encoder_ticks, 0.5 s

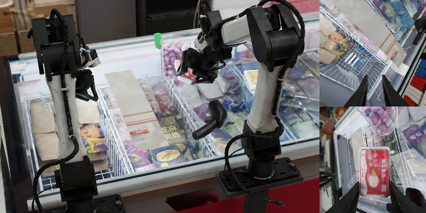R joints 2 86 51 -19 -17 26, 370 -166 526, 54 32 -78, -17 -86 -47, 60. L joints -2 116 86 -56 32 42, 388 126 497, 3 -53 -85, -72 -60 34, 30. Camera -874 312 1351, 78 -25 -58, -30 -95 0
2074,3024,2623,1830,1851,2345,60,2021,3364,3024,1408,2407,2528,30

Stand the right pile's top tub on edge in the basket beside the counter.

2221,2994,2565,2001,1919,2557,57,2001,3325,3076,1377,2458,2358,30
